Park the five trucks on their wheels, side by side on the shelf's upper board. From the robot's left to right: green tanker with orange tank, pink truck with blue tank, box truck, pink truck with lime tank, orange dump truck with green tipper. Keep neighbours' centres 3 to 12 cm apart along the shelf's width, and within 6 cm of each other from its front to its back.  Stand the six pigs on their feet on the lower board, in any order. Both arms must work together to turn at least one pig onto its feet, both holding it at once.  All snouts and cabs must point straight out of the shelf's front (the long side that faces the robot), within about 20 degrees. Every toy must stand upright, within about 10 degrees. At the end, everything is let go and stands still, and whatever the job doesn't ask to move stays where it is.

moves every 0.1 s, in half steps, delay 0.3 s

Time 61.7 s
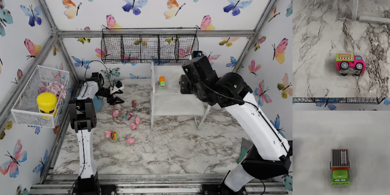C550 R543612371500556583600499500041 L464695415579559516517504402068

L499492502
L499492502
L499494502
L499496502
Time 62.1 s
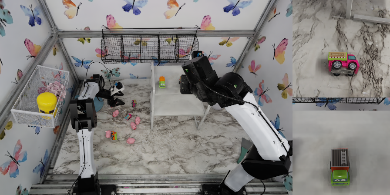C550 R543612371500556583600499500041 L464697414580559514517500401068

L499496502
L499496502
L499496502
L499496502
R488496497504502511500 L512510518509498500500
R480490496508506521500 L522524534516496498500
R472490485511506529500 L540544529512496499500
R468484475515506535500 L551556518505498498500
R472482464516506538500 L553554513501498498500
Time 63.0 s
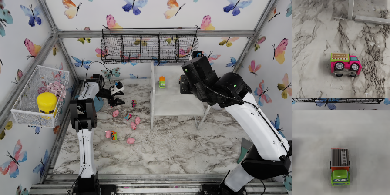C550 R542613371500556583600500500041 L465697416580558516517503402068

R478476462519508541500 L550554511498498499500
R481478463517508540500 L538556508496496500500
R481480465517510540500 L531558505491496500500
R482484468515508540500 L520558500490496502500
